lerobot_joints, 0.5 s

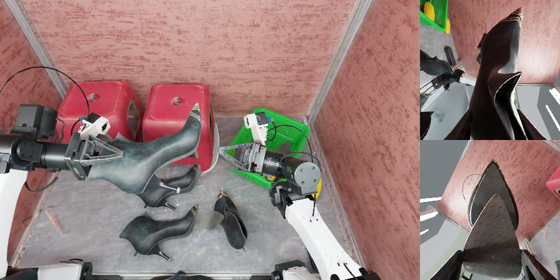R joints 11 63 45 60 -67 97, 220 -99 429, 11 96 24, 56 14 -81, 65. L joints -3 74 101 -88 81 -23, 181 126 446, 2 -99 -14, -8 -14 99, 49. Camera -121 -69 891, 63 -1 -78, 0 -100 1
{"right_j1.pos": 11.3, "right_j2.pos": 63.0, "right_j3.pos": 45.4, "right_j4.pos": 60.1, "right_j5.pos": -67.2, "right_j6.pos": 97.5, "right_grip.pos": 69, "left_j1.pos": -3.0, "left_j2.pos": 74.0, "left_j3.pos": 101.0, "left_j4.pos": -88.1, "left_j5.pos": 81.3, "left_j6.pos": -23.5, "left_grip.pos": 52}

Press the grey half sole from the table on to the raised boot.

{"right_j1.pos": 11.0, "right_j2.pos": 62.7, "right_j3.pos": 46.9, "right_j4.pos": 59.6, "right_j5.pos": -67.9, "right_j6.pos": 96.2, "right_grip.pos": 64, "left_j1.pos": -3.1, "left_j2.pos": 74.1, "left_j3.pos": 101.4, "left_j4.pos": -88.8, "left_j5.pos": 82.7, "left_j6.pos": -23.1, "left_grip.pos": 6}
